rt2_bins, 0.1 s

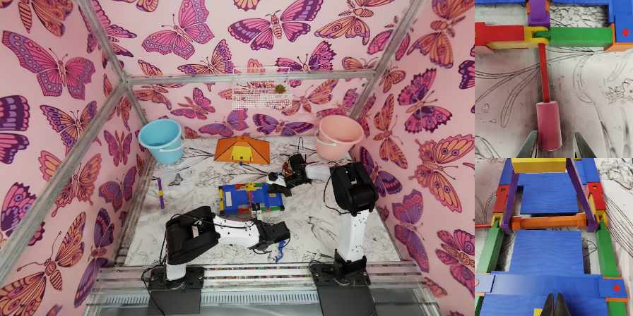R 347 -83 39, -7 79 -61, 100 8 -1, 1. L 176 -9 23, 53 -3 -85, 3 -100 5, 28. Camera -118 65 872, 63 0 -78, -2 -100 -2

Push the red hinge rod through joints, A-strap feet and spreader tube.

0 132 132 128 124 129 133 251 125 128 128 128 128 129 180
